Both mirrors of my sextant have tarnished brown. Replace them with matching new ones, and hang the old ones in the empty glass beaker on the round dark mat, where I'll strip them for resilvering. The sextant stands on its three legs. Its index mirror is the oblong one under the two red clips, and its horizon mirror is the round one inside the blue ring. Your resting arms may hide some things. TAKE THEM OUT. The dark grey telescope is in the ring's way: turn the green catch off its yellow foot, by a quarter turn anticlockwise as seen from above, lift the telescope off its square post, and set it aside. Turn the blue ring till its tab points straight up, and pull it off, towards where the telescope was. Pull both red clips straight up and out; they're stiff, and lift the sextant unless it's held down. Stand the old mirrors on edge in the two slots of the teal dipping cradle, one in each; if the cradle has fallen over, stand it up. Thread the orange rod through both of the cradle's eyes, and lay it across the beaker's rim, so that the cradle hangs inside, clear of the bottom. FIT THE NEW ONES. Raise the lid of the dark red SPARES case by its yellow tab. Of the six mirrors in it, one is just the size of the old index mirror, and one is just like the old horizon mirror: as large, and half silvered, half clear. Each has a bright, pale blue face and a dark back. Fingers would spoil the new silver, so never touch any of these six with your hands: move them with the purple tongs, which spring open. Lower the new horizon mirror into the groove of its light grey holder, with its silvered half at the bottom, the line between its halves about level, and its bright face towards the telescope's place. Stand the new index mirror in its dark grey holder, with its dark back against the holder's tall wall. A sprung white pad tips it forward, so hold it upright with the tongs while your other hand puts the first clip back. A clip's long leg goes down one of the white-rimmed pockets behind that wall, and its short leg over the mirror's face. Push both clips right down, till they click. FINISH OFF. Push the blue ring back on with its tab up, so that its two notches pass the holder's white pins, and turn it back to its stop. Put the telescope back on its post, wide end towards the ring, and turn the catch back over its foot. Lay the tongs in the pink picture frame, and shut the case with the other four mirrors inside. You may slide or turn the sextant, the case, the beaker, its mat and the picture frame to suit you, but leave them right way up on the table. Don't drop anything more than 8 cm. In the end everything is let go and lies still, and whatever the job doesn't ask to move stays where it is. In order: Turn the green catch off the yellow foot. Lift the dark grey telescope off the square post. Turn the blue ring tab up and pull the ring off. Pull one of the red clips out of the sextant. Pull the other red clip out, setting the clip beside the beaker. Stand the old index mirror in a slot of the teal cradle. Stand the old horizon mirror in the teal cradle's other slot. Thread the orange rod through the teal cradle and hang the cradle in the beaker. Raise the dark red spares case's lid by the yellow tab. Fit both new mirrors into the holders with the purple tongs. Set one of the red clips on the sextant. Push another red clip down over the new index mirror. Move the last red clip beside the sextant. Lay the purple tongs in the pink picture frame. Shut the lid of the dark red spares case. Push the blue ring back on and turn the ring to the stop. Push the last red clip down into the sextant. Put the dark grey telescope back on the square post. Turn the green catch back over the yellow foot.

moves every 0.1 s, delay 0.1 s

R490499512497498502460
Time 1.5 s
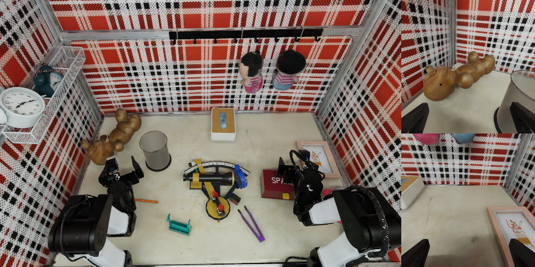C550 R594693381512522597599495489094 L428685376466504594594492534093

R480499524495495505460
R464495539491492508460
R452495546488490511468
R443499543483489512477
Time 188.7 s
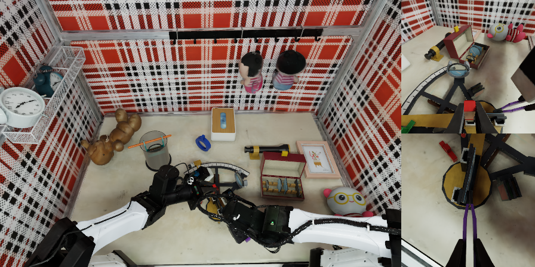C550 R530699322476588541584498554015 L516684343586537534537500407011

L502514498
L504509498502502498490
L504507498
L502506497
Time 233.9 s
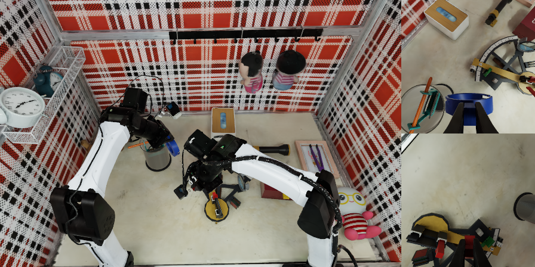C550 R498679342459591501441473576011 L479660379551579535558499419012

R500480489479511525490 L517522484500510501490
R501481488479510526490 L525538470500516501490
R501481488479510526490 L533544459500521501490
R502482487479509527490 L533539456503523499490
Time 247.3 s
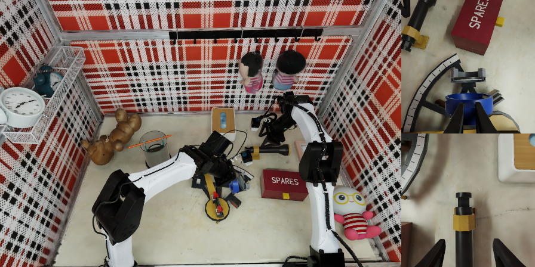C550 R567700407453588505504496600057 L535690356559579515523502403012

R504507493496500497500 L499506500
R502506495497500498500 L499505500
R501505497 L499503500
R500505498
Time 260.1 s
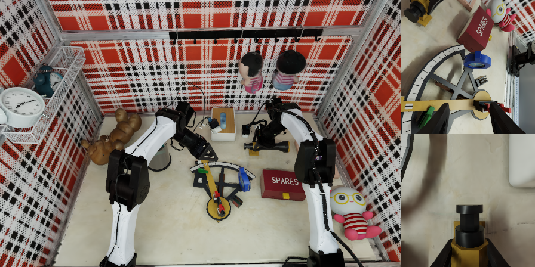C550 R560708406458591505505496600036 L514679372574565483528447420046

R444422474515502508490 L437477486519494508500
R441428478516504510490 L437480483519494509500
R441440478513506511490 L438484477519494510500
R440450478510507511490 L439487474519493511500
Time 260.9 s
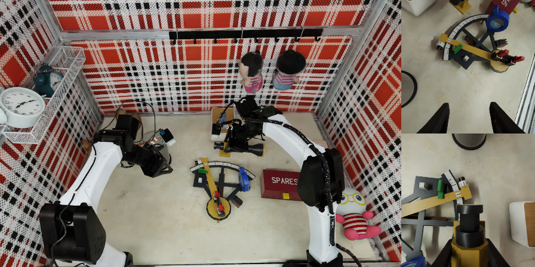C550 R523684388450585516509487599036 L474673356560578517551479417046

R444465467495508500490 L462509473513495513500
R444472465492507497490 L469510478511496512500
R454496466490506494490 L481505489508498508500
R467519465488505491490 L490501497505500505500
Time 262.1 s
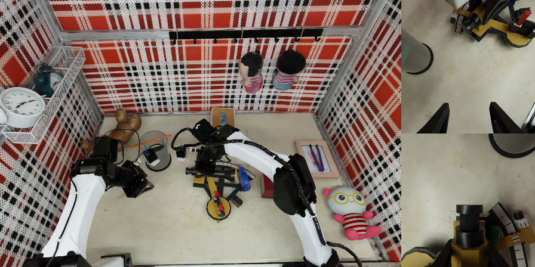C550 R498697368462592503517504599036 L461677346547583532558499418046

R495473500506500506490
R496474499506500505490
R496475499505500505490
R496480500504499504490
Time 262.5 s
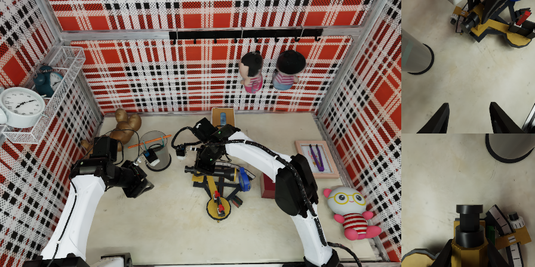C550 R498694369459591506517502599036 L461677346546582532558499418046

R498490500503499502490
hold
R500504500
R500503499
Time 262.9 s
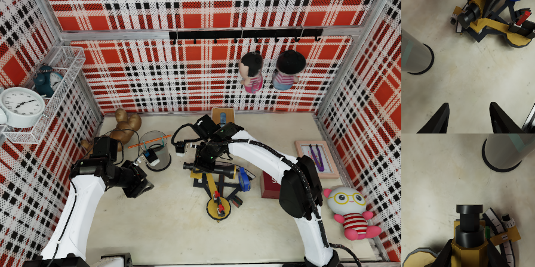C550 R497690369456589509517499599036 L461677346546582532558499418046

R500503500
R500503500
R500503500
R500502500
R501502500
R500502500
R500502500
R500502500
R500502500
R503505499
R505508498
R507510497
R507506498
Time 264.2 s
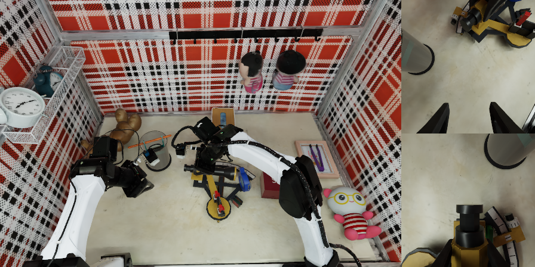C550 R498693368458590507516500599036 L461677346546582533558500418046

R505500501503501501490
R504496503504501502490
R503495505504501503490
R502497505504501503490
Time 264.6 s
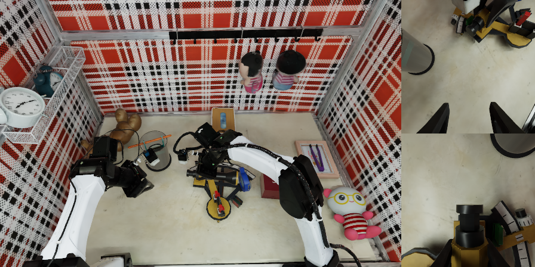C550 R500698366460591506516501599036 L461677346546582533558500418046

R501496505503501502490
R501496504502501502490
R502495504
R502496503
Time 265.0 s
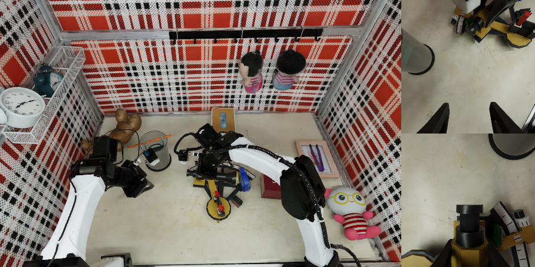C550 R500699367459591508516499599036 L461677346546582533558500418046

R502495503
R502495503
R502495503
R502495502
R501495501
R500495500
R500496501
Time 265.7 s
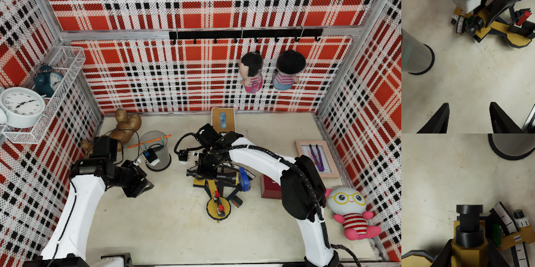C550 R500698367458590508516498599036 L461677346546582533558500418046

hold
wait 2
R501501502
R502502503
R502502502
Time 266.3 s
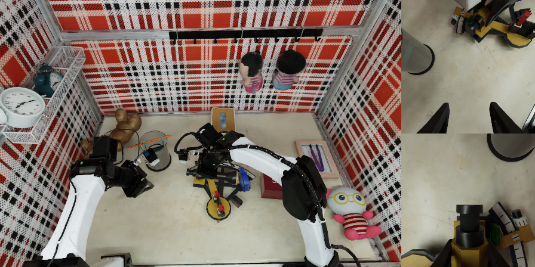C550 R500697367458590509516498599036 L461677346546582533558500418046

R501502501
hold
R499502499
R499502499
R500502499
R500502499
R500502499
hold
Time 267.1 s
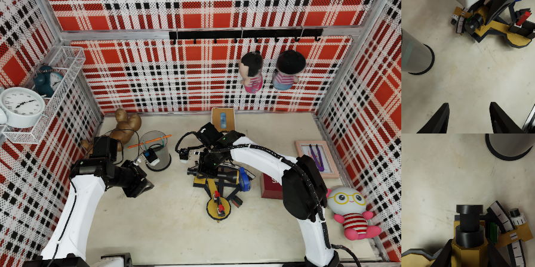C550 R500698368458590509516498599036 L461677346546582533558500418046

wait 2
R499505500
R499509500
R499512500
R499514500
R498515500
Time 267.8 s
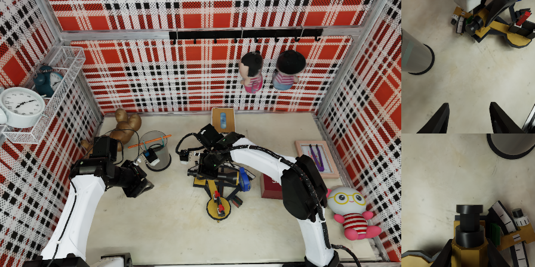C550 R500699367458590509516498599036 L461677346546582533558500418046

R498516500
R499513500
R499510500
R499507501
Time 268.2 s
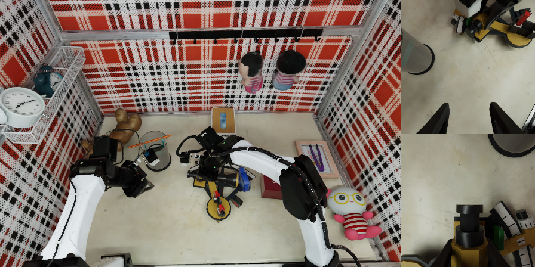C550 R500702367457590509516498599036 L461677346546582533558500418046

R499507500
R499507500
R500507500
R500507500
R500507500
R500507500
R500506500
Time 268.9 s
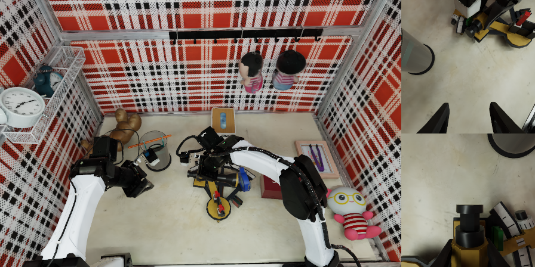C550 R500702367457590509516497599036 L461677346546582533558500418046

R500505500
R500502500
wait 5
R500501500501500499521
R500501500501500499521
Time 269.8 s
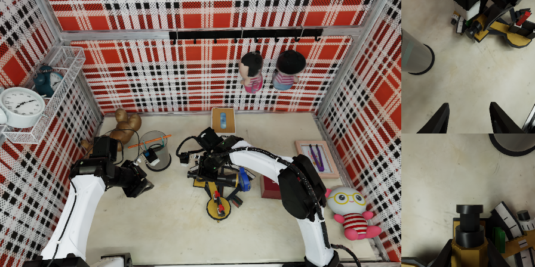C550 R500703367457590509516498599036 L461677346546582533558500418046

R501501501501500499519
R502502501
R503501500
R502501500
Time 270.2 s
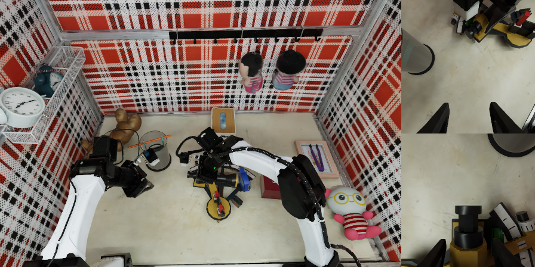C550 R500703368457590509516497599055 L461677346546582533558500418046

R502500500
R507490498
R511480497
R516468495
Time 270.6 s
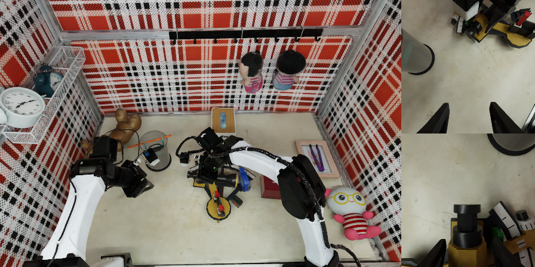C550 R500704368458590509516497599055 L461677346546582533558500418046

R518455495
R515445502503501501500
R511441507505501501500
R500455516508502498500
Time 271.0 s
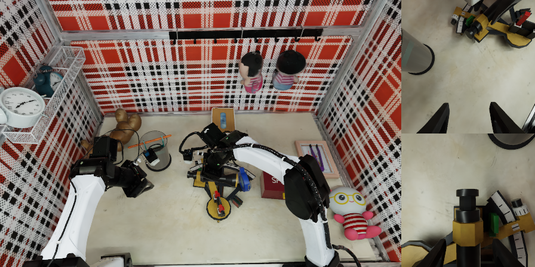C550 R504697368460591509517498598055 L461677346546582533558500418046

R493472521509504493500
R489498523508505491466
R488525522506505489466
R493541508501504490481
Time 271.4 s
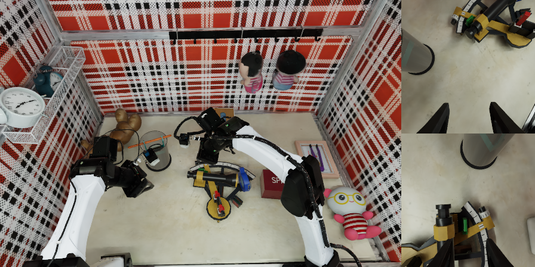C550 R501686378462590522521486597032 L461677346546582533558500418046

R496538502501503494500
R496517501502502498500
R496504501
R494495501503500502500
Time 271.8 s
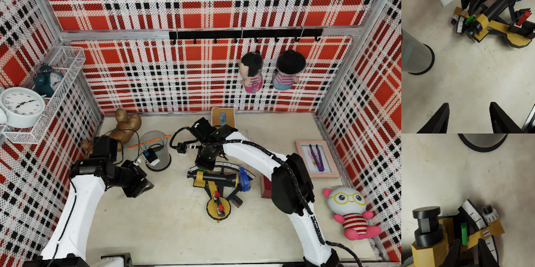C550 R501699379471593521522485596022 L461677346546582533558500418046

R494496499
R495496498
R497497497
R499498497
